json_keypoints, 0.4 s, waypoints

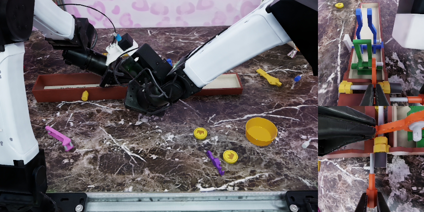R 276 120 35, 48 46 -75, 4 -86 -50, 12. L 360 124 55, 2 -85 -53, -100 -3 0, 5. Camera -219 45 540, 70 1 -72, 0 -100 -2
{"right": {"points": [217.8, 65.5, 124.3, 275.1, 134.0, 42.6, 276.3, 106.3, 26.5]}, "left": {"points": [356.7, 226.3, 118.4, 346.9, 123.8, 55.4, 372.2, 124.6, 55.3]}}

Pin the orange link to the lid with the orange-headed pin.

{"right": {"points": [223.8, 65.9, 123.4, 281.3, 132.5, 40.6, 282.4, 108.2, 26.5]}, "left": {"points": [356.6, 226.3, 118.4, 349.5, 123.9, 55.4, 369.5, 124.5, 55.3]}}
